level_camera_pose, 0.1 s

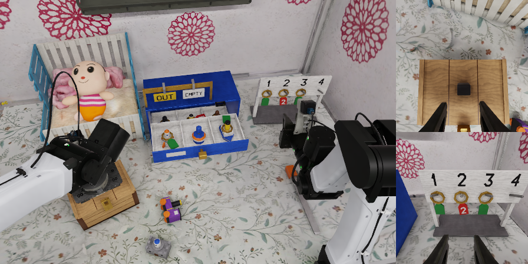R 265 631 602, -5 10 99, 100 -1 5, 33. L -242 629 388, -25 87 43, 86 0 51, 43. Camera 745, 0 76 66, 100 0 0
R566658401495510599600499505033 L440657347475587543586500551043

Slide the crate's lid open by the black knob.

R566658401495510599600499506034 L439658347474587543586500552044
